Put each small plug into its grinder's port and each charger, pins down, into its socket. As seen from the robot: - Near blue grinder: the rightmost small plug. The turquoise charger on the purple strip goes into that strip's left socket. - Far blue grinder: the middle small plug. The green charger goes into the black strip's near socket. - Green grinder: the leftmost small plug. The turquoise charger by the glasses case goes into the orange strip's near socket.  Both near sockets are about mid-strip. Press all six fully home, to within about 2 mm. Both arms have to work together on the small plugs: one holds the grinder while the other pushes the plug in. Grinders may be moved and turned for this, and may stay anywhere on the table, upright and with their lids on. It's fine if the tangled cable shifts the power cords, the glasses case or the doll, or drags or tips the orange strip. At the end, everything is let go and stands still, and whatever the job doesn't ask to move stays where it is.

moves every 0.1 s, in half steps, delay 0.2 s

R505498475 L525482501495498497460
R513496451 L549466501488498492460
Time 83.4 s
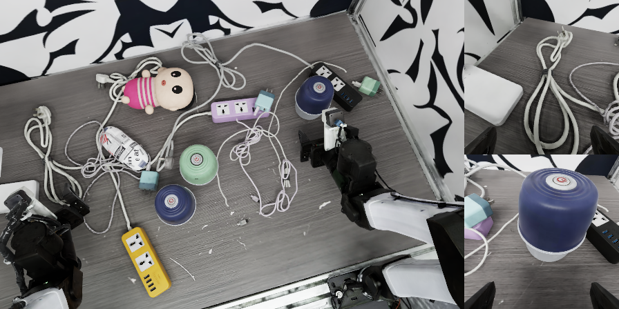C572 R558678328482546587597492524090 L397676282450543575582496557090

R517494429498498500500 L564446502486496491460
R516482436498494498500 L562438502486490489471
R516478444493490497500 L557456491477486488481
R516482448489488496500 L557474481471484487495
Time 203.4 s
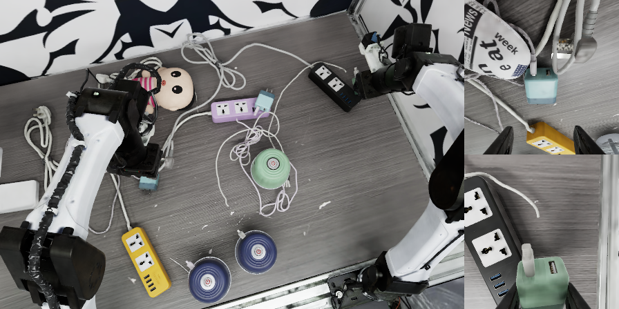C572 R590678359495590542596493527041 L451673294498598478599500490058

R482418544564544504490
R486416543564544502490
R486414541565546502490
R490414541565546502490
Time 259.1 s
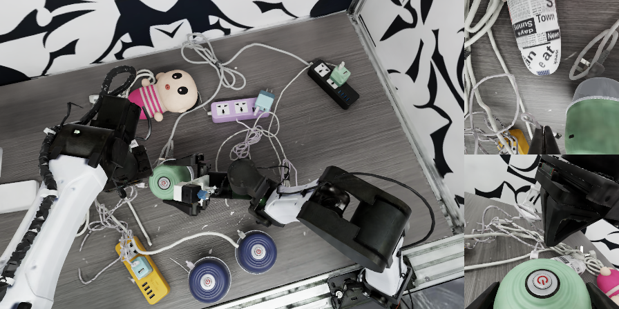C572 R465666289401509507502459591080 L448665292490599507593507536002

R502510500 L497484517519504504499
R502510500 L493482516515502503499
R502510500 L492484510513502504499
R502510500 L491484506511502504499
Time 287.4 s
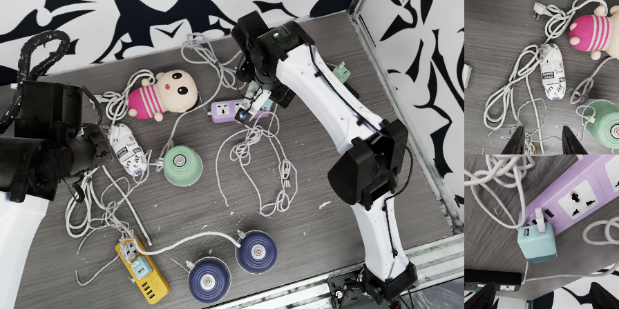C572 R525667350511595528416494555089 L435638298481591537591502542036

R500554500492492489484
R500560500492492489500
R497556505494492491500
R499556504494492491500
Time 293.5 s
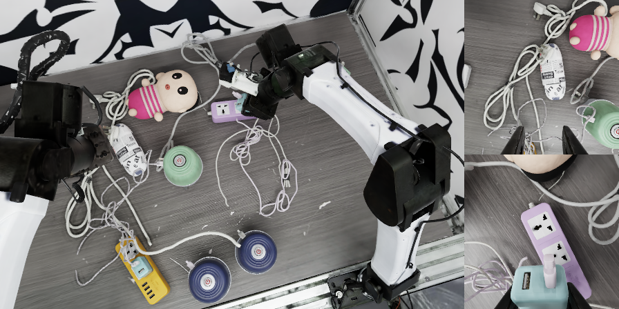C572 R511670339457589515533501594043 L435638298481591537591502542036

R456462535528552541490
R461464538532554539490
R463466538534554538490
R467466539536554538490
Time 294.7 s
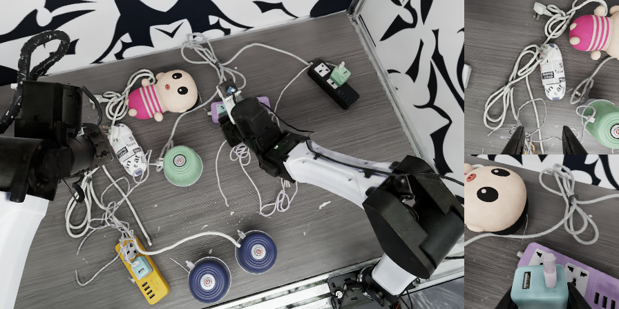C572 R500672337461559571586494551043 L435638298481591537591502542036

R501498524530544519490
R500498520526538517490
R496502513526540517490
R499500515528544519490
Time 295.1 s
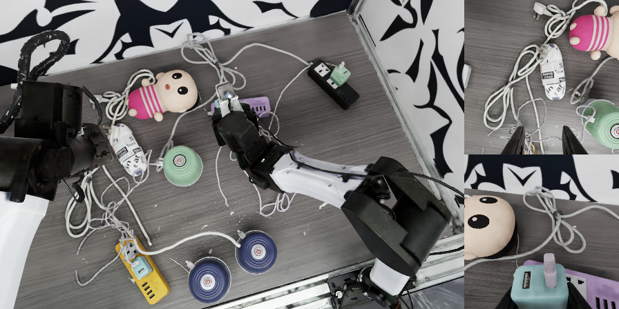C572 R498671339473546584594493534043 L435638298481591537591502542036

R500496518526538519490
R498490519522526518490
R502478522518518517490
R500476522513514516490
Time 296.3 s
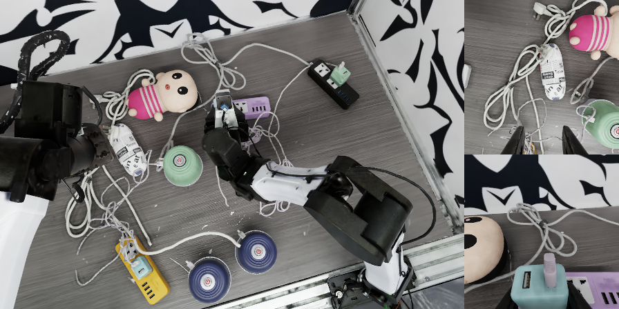C572 R497672340488531594599497513043 L435638298481591537591502542036

hold
hold
R498504511501498506490
R498506521500498510490
R497510527501498514490
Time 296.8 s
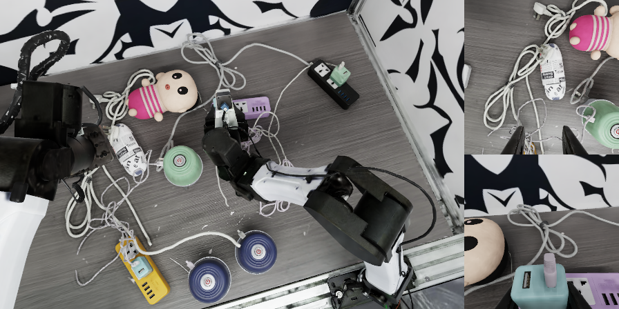C572 R497671340488530595599498513043 L435638298481591537591502542036

R497510527501496516490
R493508518500496512490
R490508512500494512490
R490508512502494510490
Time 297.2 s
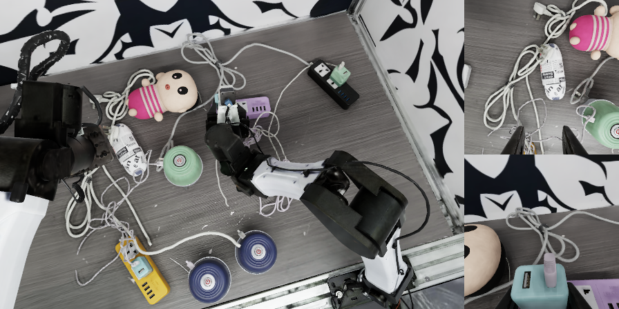C572 R498673344487529595599504512043 L435638298481591537591502542036

R492512514502494510490
R495516517500496510490
R494510511500496508490
R493504507501496506490
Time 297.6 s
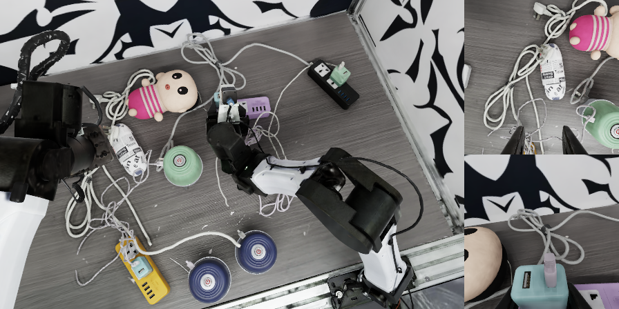C572 R497674346485528595599508513042 L435638298481591537591502542036

R494500503
R494500503
R496504501
R496506501
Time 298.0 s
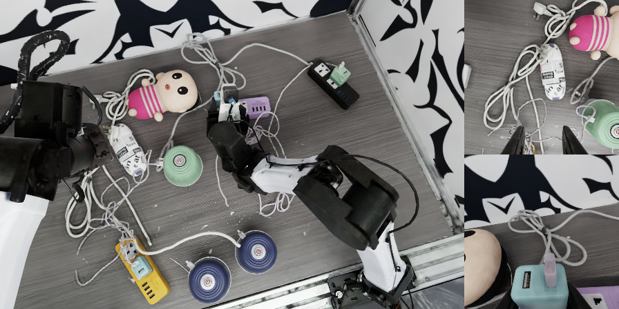C572 R497674347484527595599510513042 L435638298481591537591502542036

R498506500
R500504502
hold
hold
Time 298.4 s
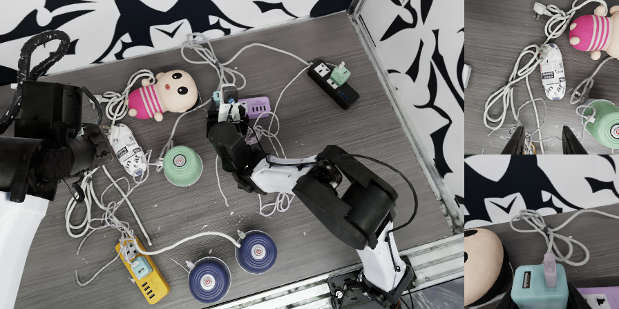C572 R496675347483527595598511515042 L435638298481591537591502542036

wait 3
R500506500
R500510500
R500516500
R500518500
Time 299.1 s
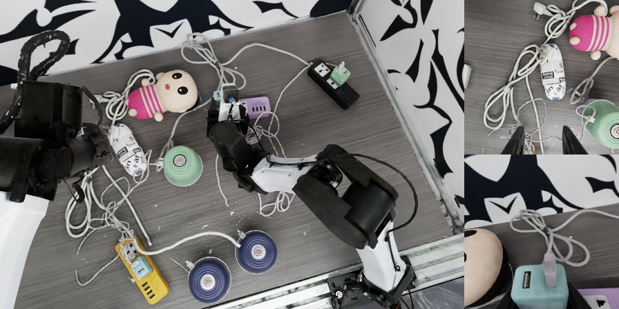C572 R496675347483527595598511515042 L435638298481591537591502542036

R500518500
R500516500
R500510500
R502516498497500496490
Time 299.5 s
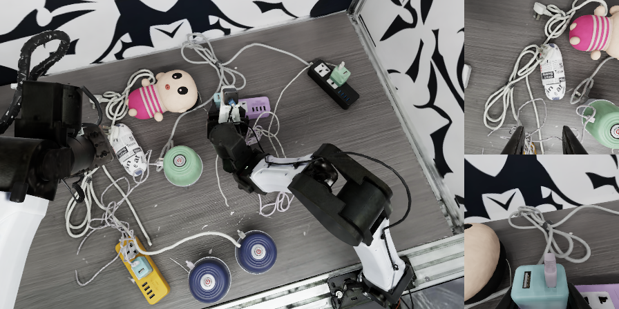C572 R496678347483527595598511515042 L435638298481591537591502542036

R503522495495500495490
R503528495495500493490
R503528495495500493490
R505528495493500493490
R505528493493500493490
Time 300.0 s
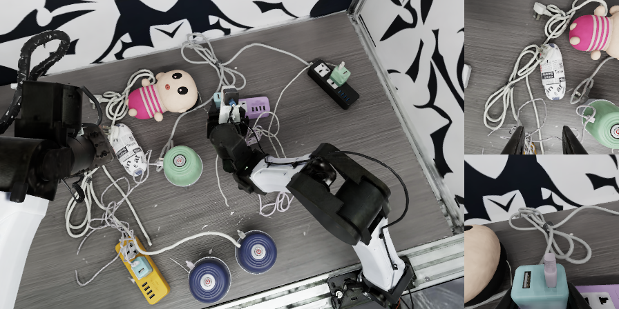C572 R496678347482526595598512515042 L435638298481591537591502542036

R505528493492500491490
R505528493492500491490
R505528493492500491490
R505526495492500491490
R505526495492500491490
R505526495494500491490
R505526493495500493490
R505524493495500493490
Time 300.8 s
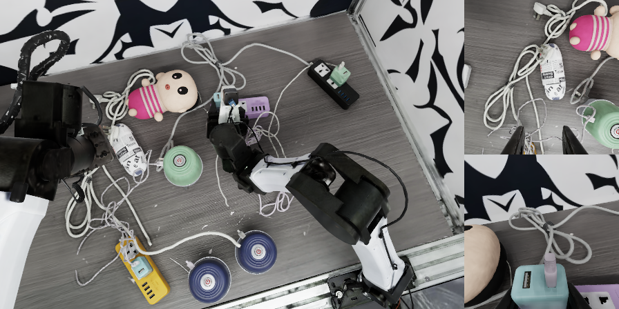C572 R496678347483526595598512515042 L435638298481591537591502542036

R505524495495500493490
R505524495495500493490
R505522495495500495490
R503520495495498495490
R505520495495498495490
R503520495495498495490
R503518495495498495490
R503518495495498495490
R503520495495498495490
R503518495495498495490
R503518495495498495490
R503518495495498495490
R503518495495500495490
R506540491490500490490
R509562486485500485490
R517588480479498478490
R525610473474496472490
R525604473475496474490
R523602473475496474490
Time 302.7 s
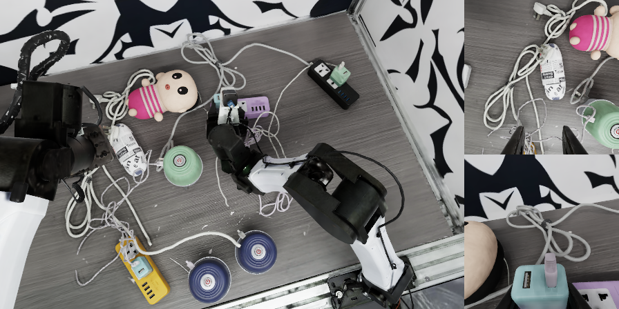C572 R496679347484526595599510513042 L435638298481591537591502542036

R525602473473496475490
R523602473473496475490
R525602473473496475490
R515566483481496485490
R507532493489498494490
R504516497493498497490
R500500500496498501490
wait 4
R500500498496498501534
R499496496496498501534
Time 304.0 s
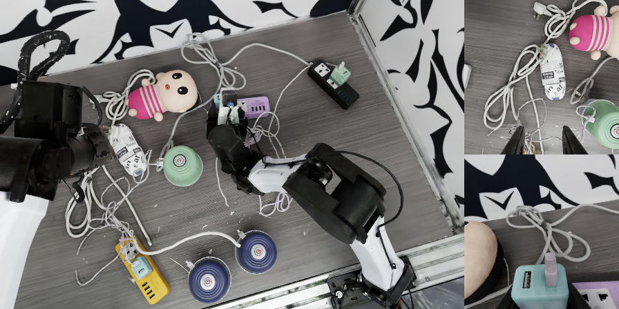C572 R496679347485526595599510513042 L435638298481591537591502542036

R501488494496498501530
R500500500500500500500
R500500500
hold
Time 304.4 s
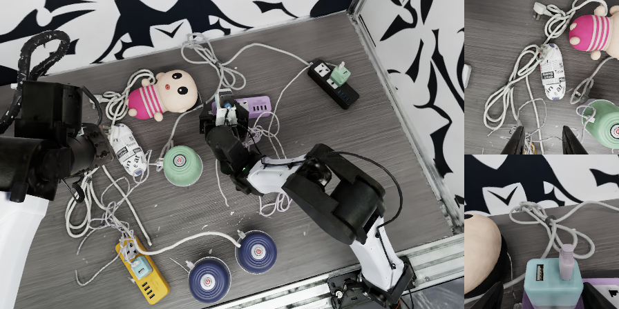C572 R495680346483528594598508516074 L435638298481591537591502542036

hold
hold
R500500500500500500500
hold
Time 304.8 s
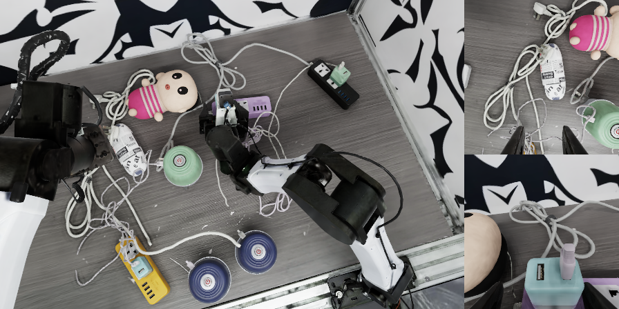C572 R495680346483528594598507516074 L435638298481591537591502542036

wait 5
R502486500
R506472501
R509452492
R513434485
R519406470
R517378460506504509500
R519356462506512511500
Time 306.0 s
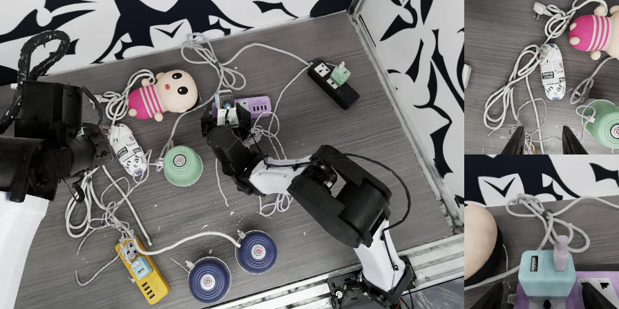C572 R497682344484534593599502516075 L435638298481591537591502542036

R504356479514512518500
R507352482516520519500
R522362486509532515500
R533358481504542511500
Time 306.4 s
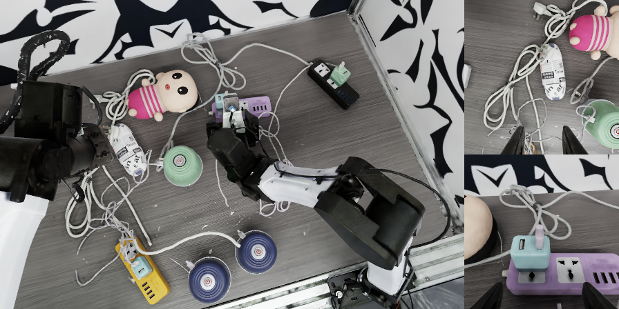C572 R502676337489542590599497513075 L435638298481591537591502542036

R519356494511534516500
R527356491511538516500
R538370485506542511500
R526380489509534513500
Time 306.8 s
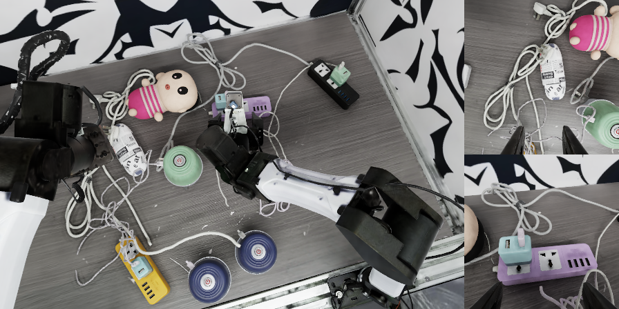C572 R506671334503547588600492501075 L435638298481591537591502542036

R514390497516524517500
R508410500520514517500
R497410507522508520500
R486404513525506524500
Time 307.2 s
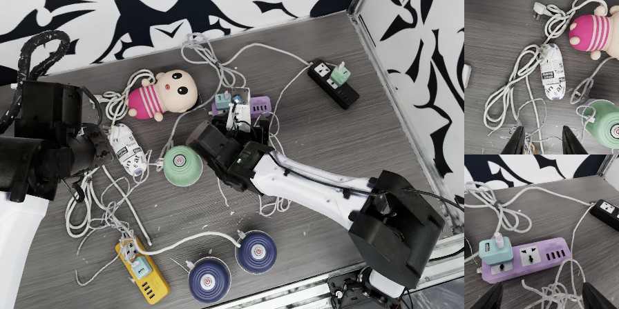C572 R511665331518552583598487486075 L435638298481591537591502542036

R483402516527504525500
R480406514525504524500
R480420514521502522500
R484448511515500515500
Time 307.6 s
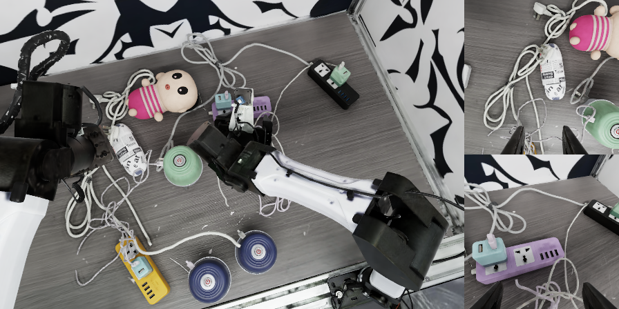C572 R513662330521550584598488483075 L435638298481591537591502542036

R491480508508500509500
R496502503
R498510500
R500512498
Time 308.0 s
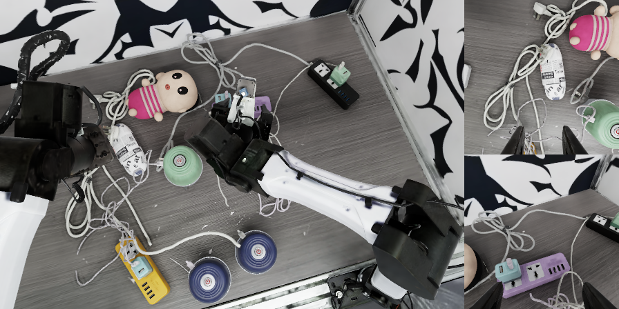C572 R511653332518544588598499481075 L435638298481591537591502542036

R502514498
R502514498
R502512498
R502512498
R502512498
R502512498
R500510498
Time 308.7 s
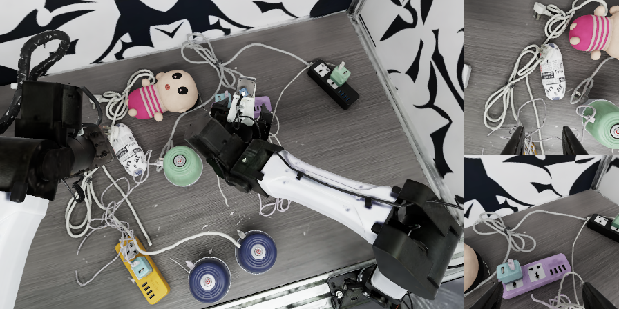C572 R510652332517544588598499481075 L435638298481591537591502542036

R500508500
R498506500
R498506500
R498506500
R498506500
R498504500
hold
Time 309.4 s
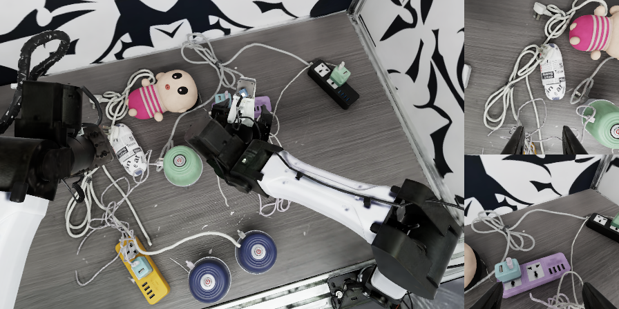C572 R511653332518544588598498481075 L435638298481591537591502542036

hold
hold
hold
hold
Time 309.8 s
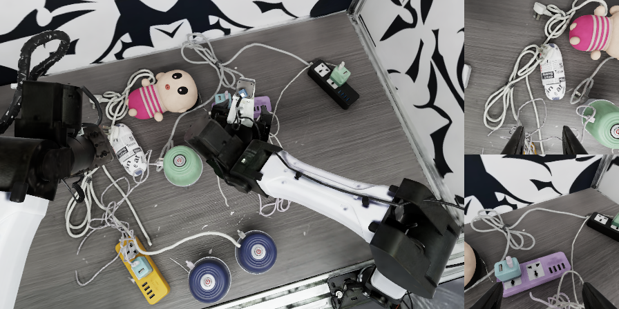C572 R510654332517545588598498482075 L435638298481591537591502542036

hold
hold
hold
hold
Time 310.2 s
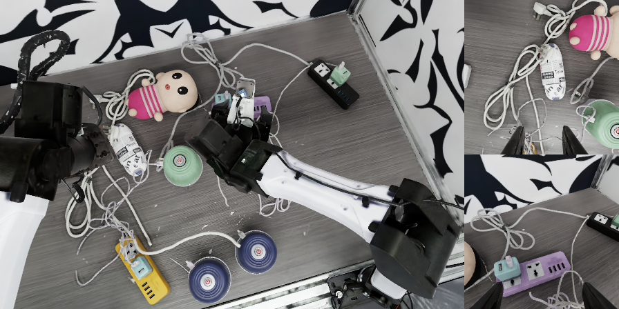C572 R511654332518545588598497482075 L435638298481591537591502542036

hold
hold
hold
hold
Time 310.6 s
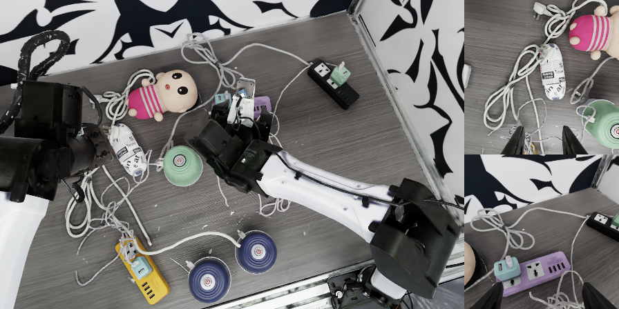C572 R511654332518545588598497482075 L435638298481591537591502542036

hold
hold
hold
hold
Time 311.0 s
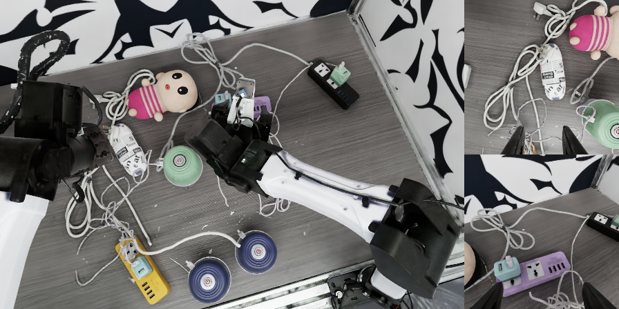C572 R511654332518545588598497482075 L435638298481591537591502542036

done
